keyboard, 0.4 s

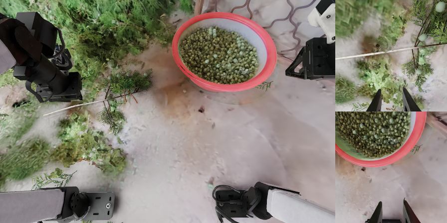R 290 290 229, -2 92 39, 100 1 2, 28. L -278 435 238, -5 99 11, 99 3 15, 27. Camera 564, 1 91 41, 100 -1 0

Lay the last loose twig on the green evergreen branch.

L> a44 r6 s11 e4
